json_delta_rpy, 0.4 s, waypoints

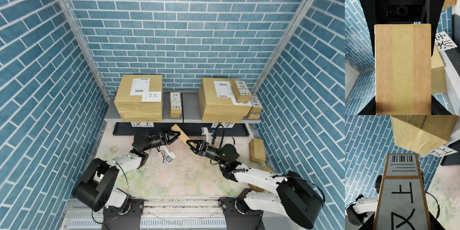R 237 -21 259, 38 92 12, 40 -4 -92, 56. L 275 30 273, 25 -96 15, 39 -4 -92, 56. Camera -103 70 881, 64 -2 -77, -1 -100 2

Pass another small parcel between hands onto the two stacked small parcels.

{"right": {"grip": 0.16}, "left": {"grip": 0.24}}
